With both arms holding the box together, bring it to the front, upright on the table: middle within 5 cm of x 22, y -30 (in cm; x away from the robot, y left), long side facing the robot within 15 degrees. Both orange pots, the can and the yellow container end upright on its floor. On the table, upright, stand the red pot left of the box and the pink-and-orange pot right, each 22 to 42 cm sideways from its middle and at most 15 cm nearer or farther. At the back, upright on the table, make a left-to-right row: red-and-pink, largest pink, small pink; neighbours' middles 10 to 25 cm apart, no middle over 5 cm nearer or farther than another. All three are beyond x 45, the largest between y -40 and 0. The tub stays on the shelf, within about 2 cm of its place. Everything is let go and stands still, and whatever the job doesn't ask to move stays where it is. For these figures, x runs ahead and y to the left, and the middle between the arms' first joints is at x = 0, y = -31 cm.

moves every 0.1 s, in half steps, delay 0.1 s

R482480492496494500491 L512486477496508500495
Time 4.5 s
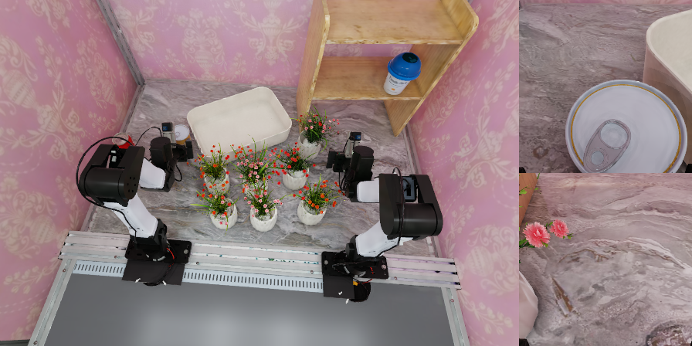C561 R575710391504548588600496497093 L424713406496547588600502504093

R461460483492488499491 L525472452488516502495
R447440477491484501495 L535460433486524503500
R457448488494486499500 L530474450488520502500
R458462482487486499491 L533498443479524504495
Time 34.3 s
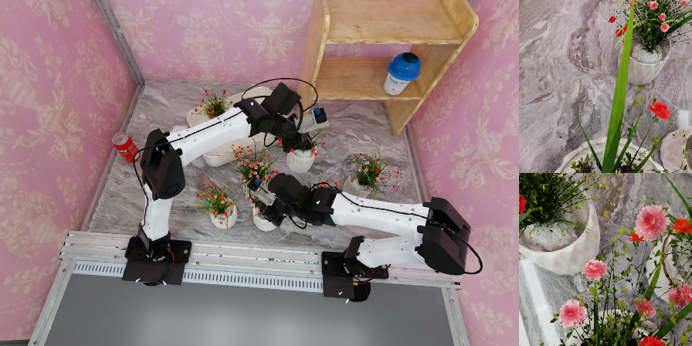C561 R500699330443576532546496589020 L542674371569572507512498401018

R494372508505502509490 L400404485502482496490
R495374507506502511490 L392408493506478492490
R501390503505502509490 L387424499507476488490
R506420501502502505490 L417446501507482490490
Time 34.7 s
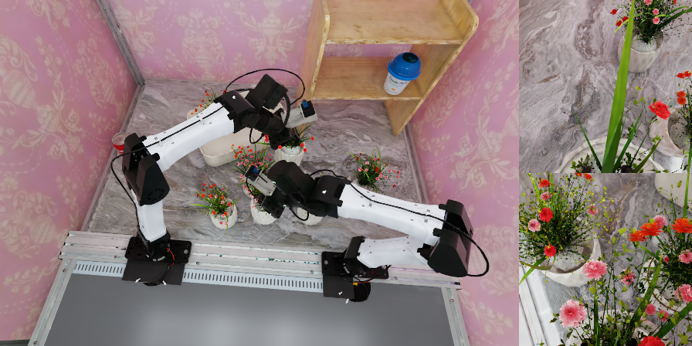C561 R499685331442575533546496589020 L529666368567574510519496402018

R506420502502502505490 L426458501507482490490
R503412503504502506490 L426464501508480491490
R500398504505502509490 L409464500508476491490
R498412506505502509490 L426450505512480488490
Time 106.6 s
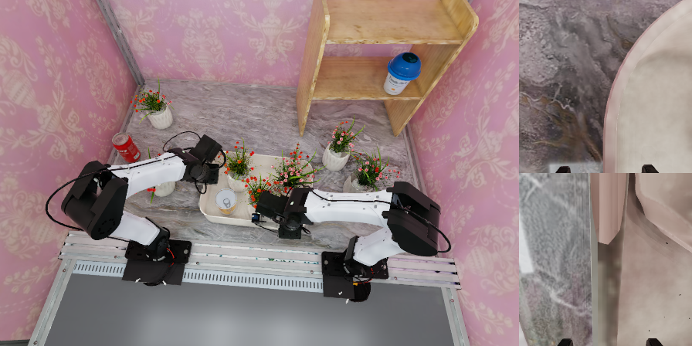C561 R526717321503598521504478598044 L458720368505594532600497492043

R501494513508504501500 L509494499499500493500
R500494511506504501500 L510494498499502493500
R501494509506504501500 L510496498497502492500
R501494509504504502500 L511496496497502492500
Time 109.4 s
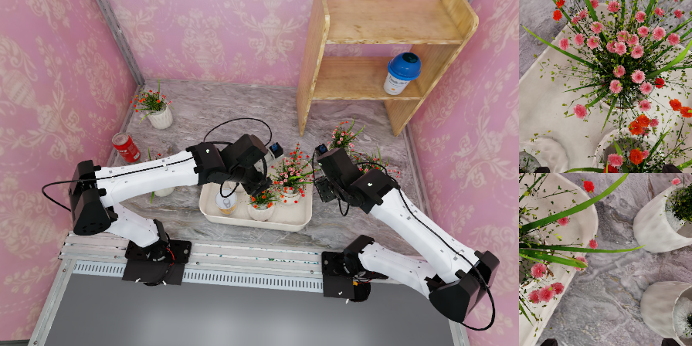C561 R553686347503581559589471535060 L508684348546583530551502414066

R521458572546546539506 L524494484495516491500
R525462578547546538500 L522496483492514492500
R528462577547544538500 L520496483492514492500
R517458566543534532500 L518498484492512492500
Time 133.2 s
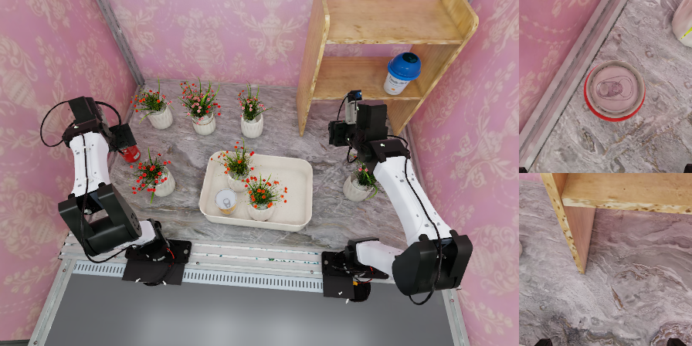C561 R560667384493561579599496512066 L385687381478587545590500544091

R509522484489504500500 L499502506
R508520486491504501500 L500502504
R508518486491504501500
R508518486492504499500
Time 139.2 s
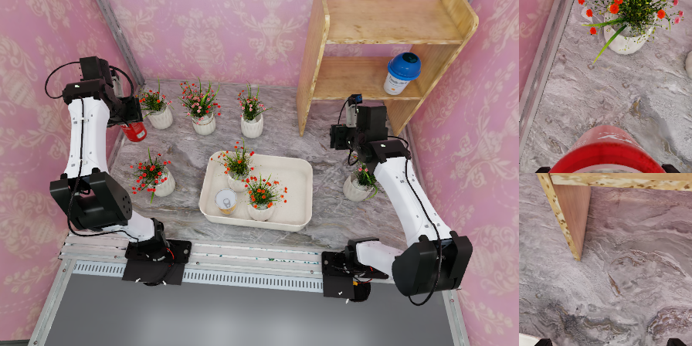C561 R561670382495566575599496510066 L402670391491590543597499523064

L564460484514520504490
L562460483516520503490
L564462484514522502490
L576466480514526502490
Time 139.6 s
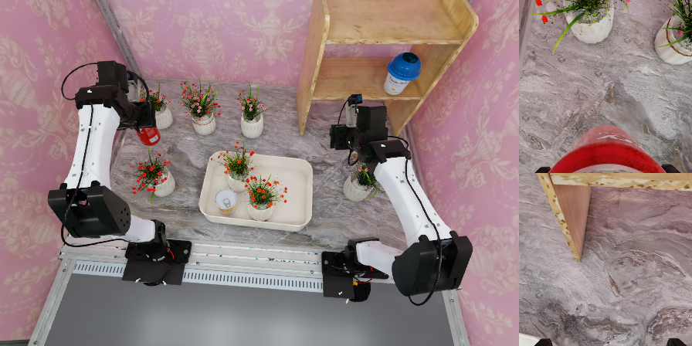C561 R561670382495566575599496510066 L415670388497590544599499510064

L562462487515522500490
L561462485515520500490
L565464485515522500490
L578466481513528499490
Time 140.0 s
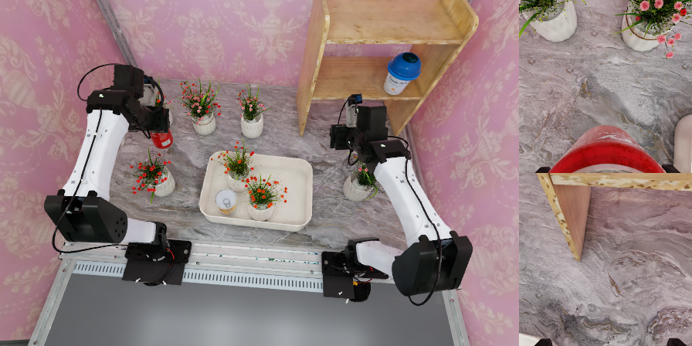C561 R561670382495566575599496510066 L427669385503590544600499496064

L558466486513522499490
L556466487514520497490
L564466484514524497490
L578466481515528496490
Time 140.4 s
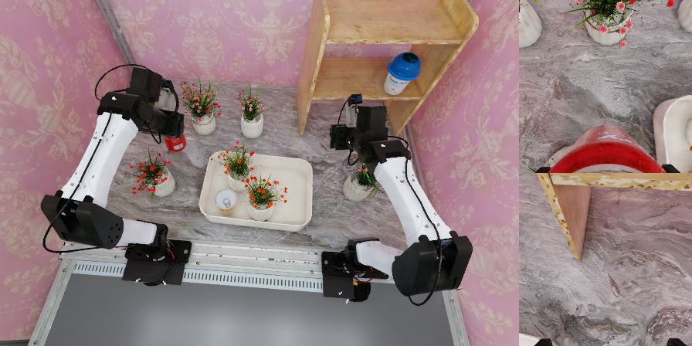C561 R561670382495566575599496510066 L438670382509590543598499482064

L558464488515522496490
L555464489513520495490
L562464487514522493490
L579464484514528493490
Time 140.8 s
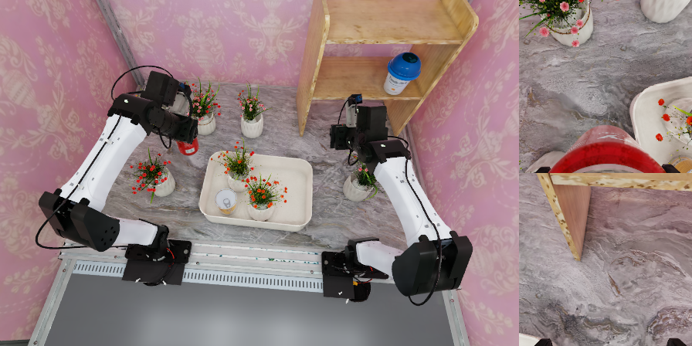C561 R561670382495566575599496510066 L449670378514590541595499468064

L562464492514522493490
L561464496514520493490
L571464498512522492490
L587464496512526492490
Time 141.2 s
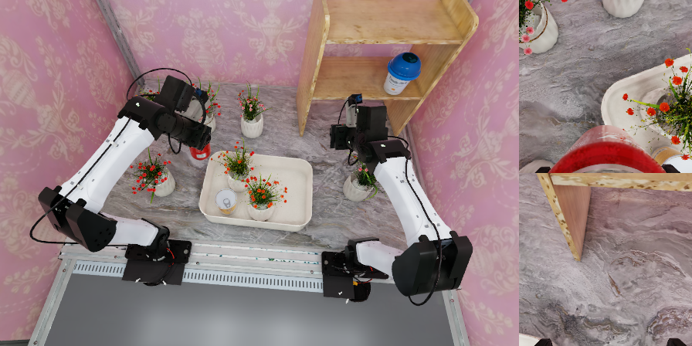C561 R561670382495566575599496510066 L459670374520590538589499455064

L574458501515522491490
L571452502516520487490
L577450503517522486490
L593448501517526486490
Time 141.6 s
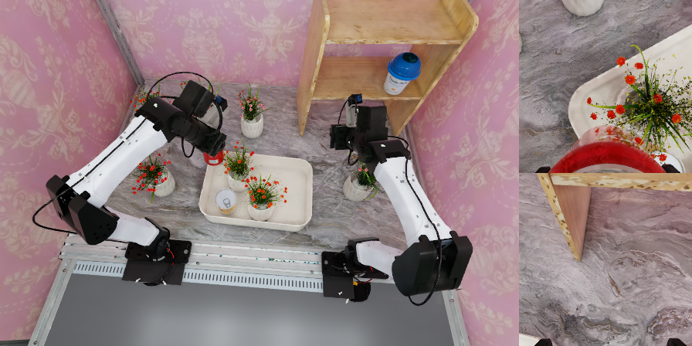C561 R561670382495565575599496510066 L470672370524591533582499443064

L581450504517522486490
L581450504515520485490
L582448501515520485490
L597448498515522485490
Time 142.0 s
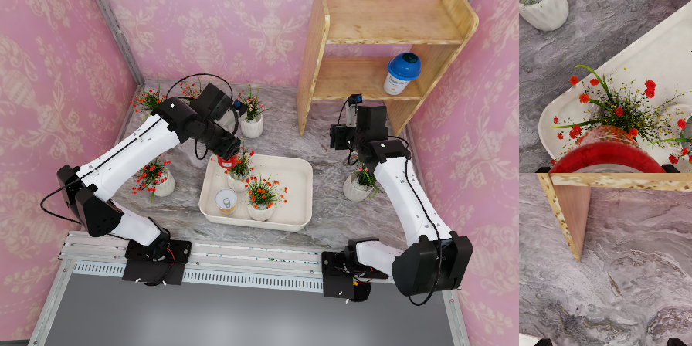C561 R561670382495565575599496510066 L482672367528591530574499433064

L582450501515518485490
L580452502513516484490
L582450501513516484490
L597448498513520484490
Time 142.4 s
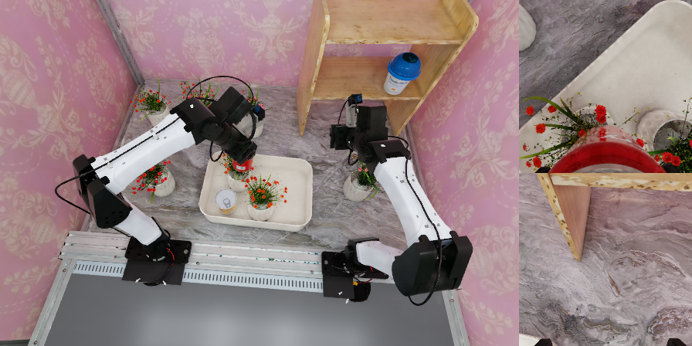C561 R561670382495565575599496510066 L494672364532591527566499425064

L583448499512516483490
L581450498512516483490
L584450497512516483490
L596450493512518483490
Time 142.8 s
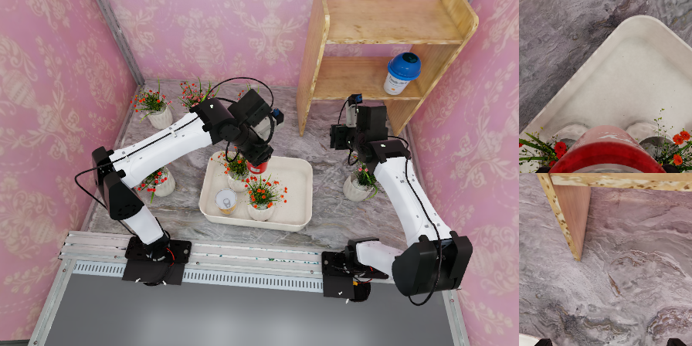C561 R561670382495565575599496510066 L505672361534591524559499419064

L582452492510516482490
L577464494509514484490
L579474495509512484490
L589478495510514482490
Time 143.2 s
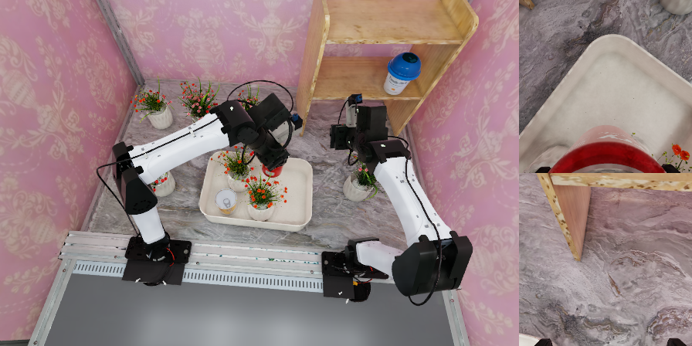C561 R561670382495565575599496510066 L517673358537591521552498415064

L576502496510512482490
L551520502510508482490
L533520510511504481490
L524528510510502482490
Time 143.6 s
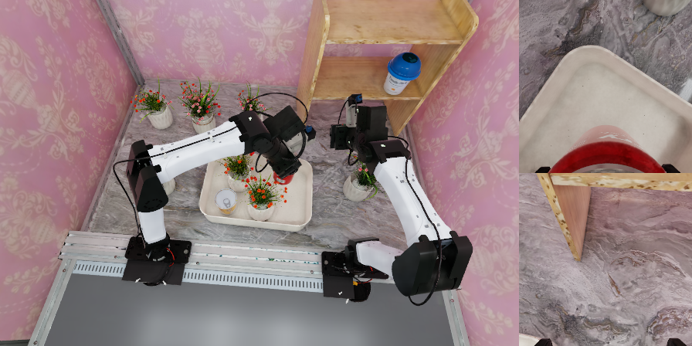C561 R561670382495565575599496510066 L524682356536591518548498412064

L526520516511502479490
L530508517513502475490
L530508517514502473490
L532506518514502473490
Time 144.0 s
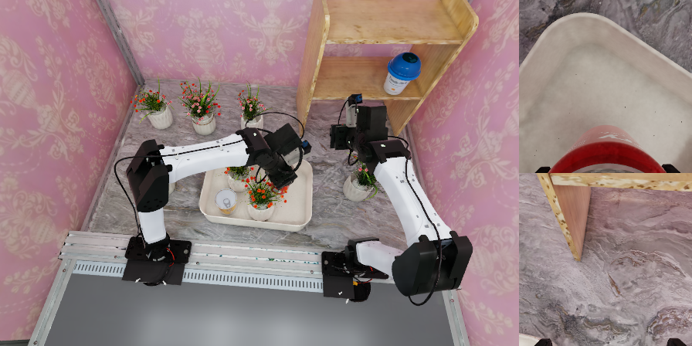C561 R561670382495565575599496510066 L523697355534593517548498412064

L532502518514502473490
L533478519514502473490
L534472521514502473490
L534470521513502475490
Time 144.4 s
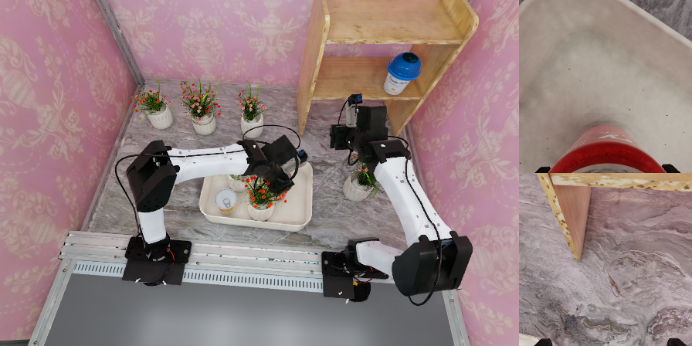C561 R561670382495565575599496510066 L523706354535592517548498412064

L531478520511502479490
L528480516511502481490
L528478516510502482490
L526480516510502482490
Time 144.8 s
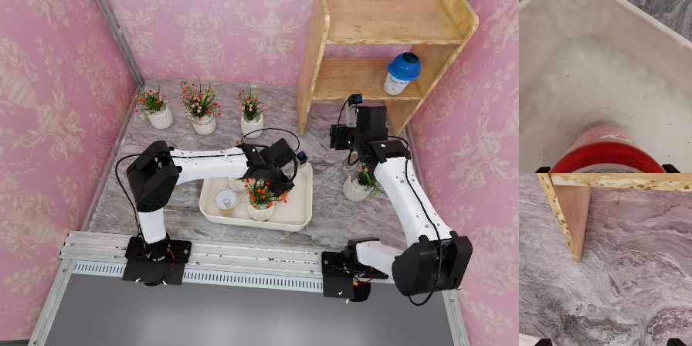C561 R561670382495565575599496510066 L524709355538590519548498412064

L522484514508502486490
L520490513507502488490
L515494511507502490490
L513496510506502492490
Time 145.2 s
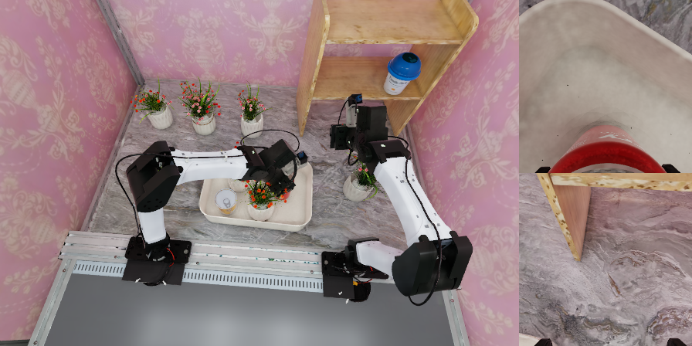C561 R561670382495565575599496510066 L526709356541589521548498412064

L511496509505502493490
L508496506
L507496505
L507496505
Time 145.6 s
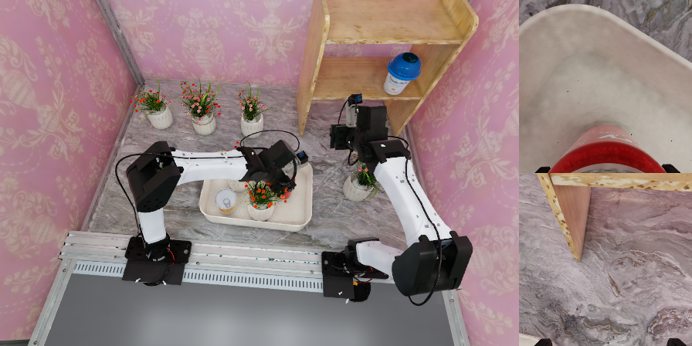C561 R561670382495565575599496510066 L527709356543587522547498412064

L505496504
L504496506
L504496506
L505496504
L505496504
L505496504
L505496504
L505496504
L504496506
L505496504
L506496502
L506496502
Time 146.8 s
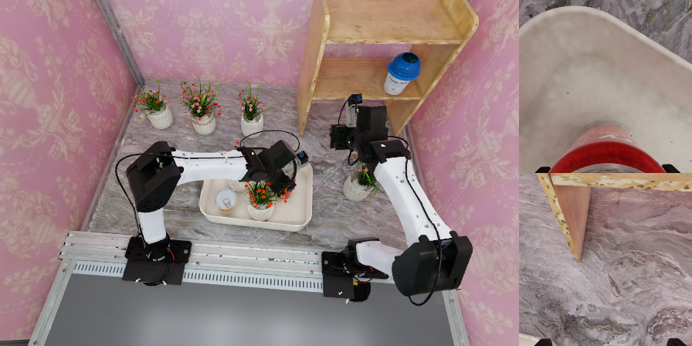C561 R561670382495565575599496510066 L527709356544587522547499412064

L505496504
L505496504
L506496502
L506496502
L504496502
L504496502
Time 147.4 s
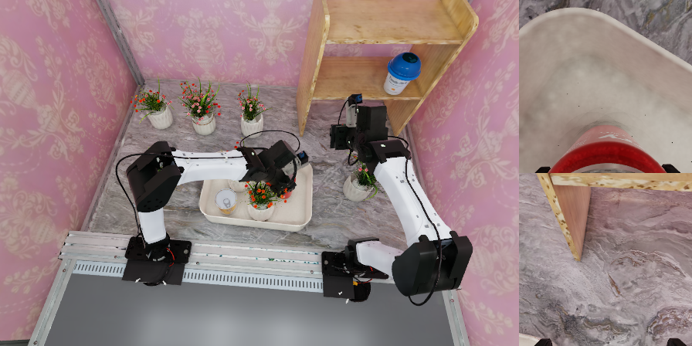C561 R561670382495565575599496510066 L527709357544587522547499412064

L504496502
L503496503
L503496503
L504496502501500498524
L504496502501500498524
L502496501500500500521
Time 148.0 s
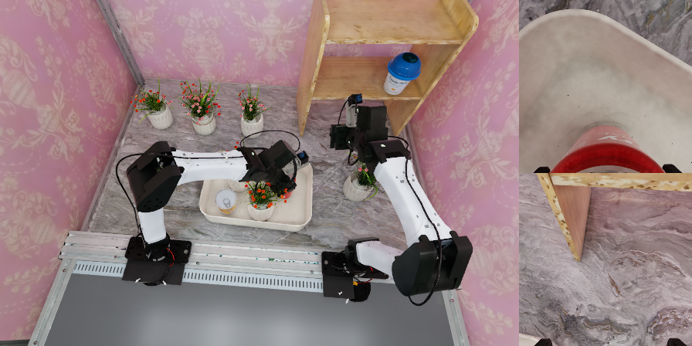C561 R561670382495565575599496510066 L527709357544587522546499411065

hold
L494502498
L496502498
L479464489
L460428481
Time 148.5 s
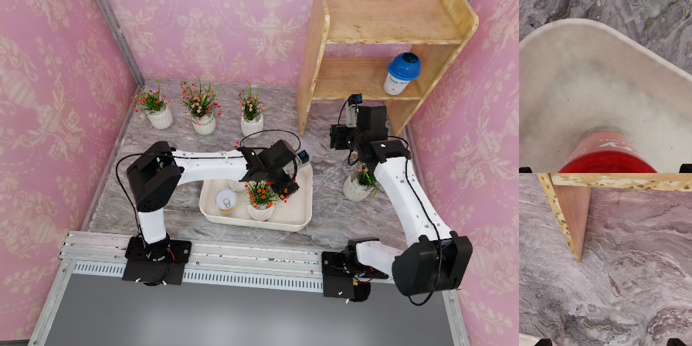C561 R561670382495565575599496510066 L528708357545586523546499411086

L446392473
L443358471
L446348473
L445360472
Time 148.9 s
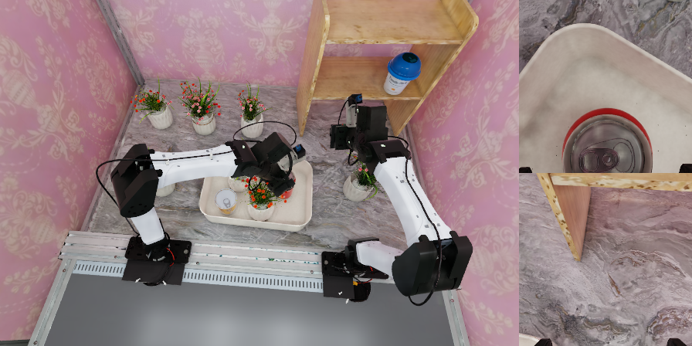C561 R561670382495565575599496510066 L523694355546585523546499411086

L441378470495498507500
L435386468493498510500
L443424471493498510500
L454458476493498510500
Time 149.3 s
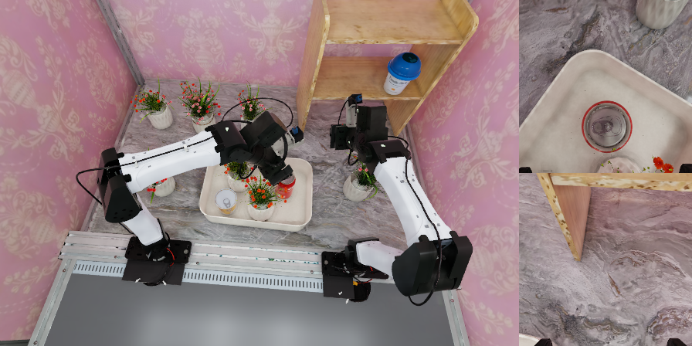C561 R561670382495565575599496510066 L519673353549584525546499411086

L463490480493498510500
L472500484493498510500
L480494487496498505500
L483490488
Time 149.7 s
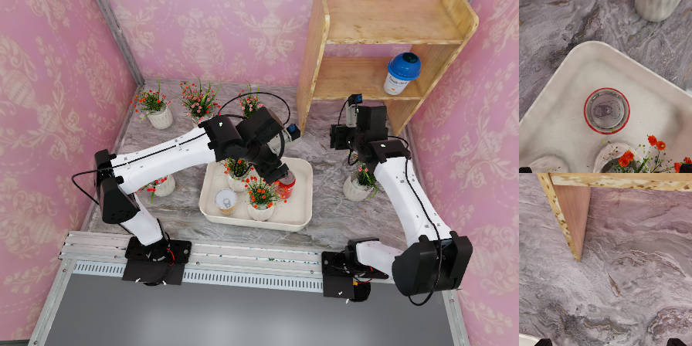C561 R561670382495565575599496510066 L516672351546586523546499411086

L485488489
L485488489
L485488489
L485488489
L485488489
L488488493
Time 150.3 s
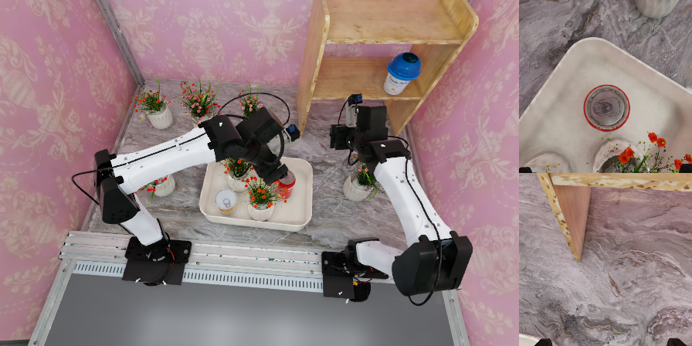C561 R561670382495565575599496510066 L515672351545587522547499412086

L492486494
L495486496
L499488497
L499490497
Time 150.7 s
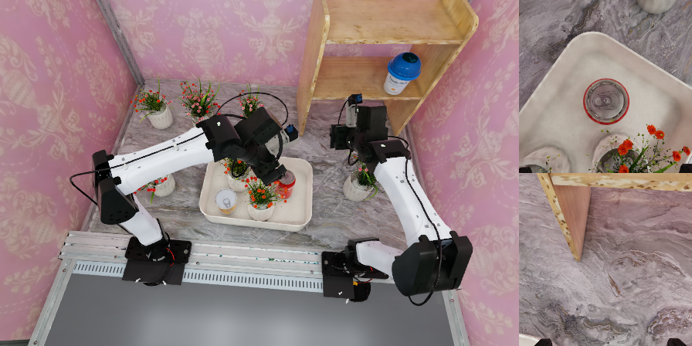C561 R561670382495565575599496510066 L514672350544587522547499412086

L500490500
L500490500
L500490500
L500490500
L500488500
L500490500
L500492500
L500496500
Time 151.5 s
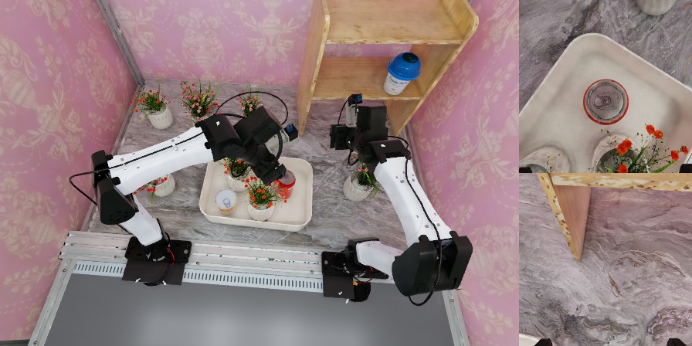C561 R561670382495565575599496510066 L514671350544587522547498412086

hold
hold
hold
hold
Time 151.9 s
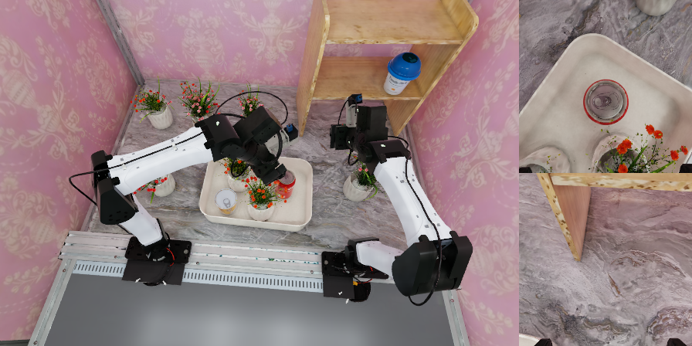C561 R561670382495565575599496510066 L514671350544587522547498412086

hold
hold
hold
hold
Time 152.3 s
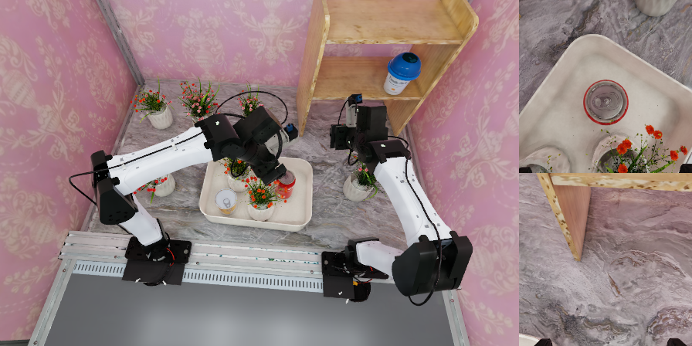C561 R561670382495565575599496510066 L514670350545587522547498412086

hold
hold
hold
hold
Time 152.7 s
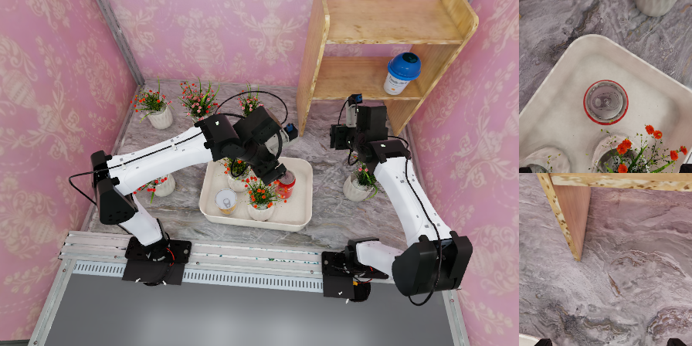C561 R561670382495565575599496510066 L514670350545587522547498412086

done
